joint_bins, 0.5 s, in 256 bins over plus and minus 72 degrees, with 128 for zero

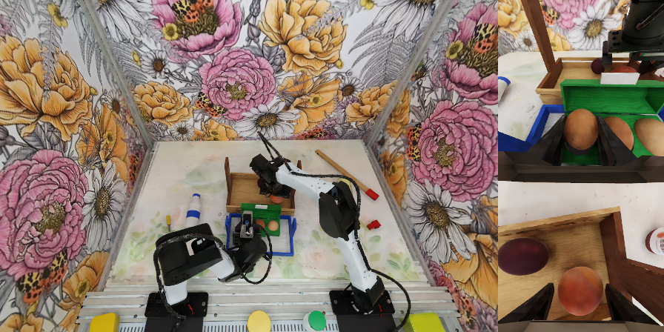R joints 39 132 114 -66 19 53, 403 -56 55, 27 -21 -94, -28 -95 13, 75. L joints -65 104 24 51 -58 -26, 267 68 62, 96 -6 -26, -6 -100 2, 40. Camera -126 71 889, 63 -1 -78, -1 -100 0

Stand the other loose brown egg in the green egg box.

128 128 128 128 128 129 207 128 128 128 128 128 128 100
